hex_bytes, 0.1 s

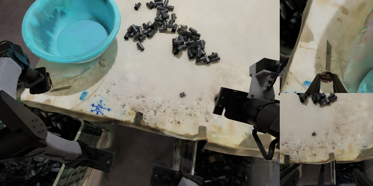R 262 397 109, 13 88 45, 97 -1 -26, 92. L -407 618 248, -7 99 10, -24 -11 96, 22. Camera 700, 0 94 33, 100 0 0

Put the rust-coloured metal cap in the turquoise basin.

80080080080080080000081282B71B79881E80AD1E
